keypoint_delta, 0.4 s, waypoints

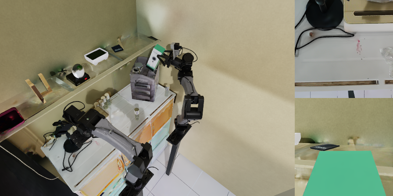R 85 542 886, -86 -23 46, 47 0 88, 54. L -297 693 403, -33 89 32, 67 -2 74, 92. Camera 946, 0 73 68, 100 0 0

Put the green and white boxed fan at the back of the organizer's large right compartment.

R511496523529492557498487481 L500500500503500503497500497
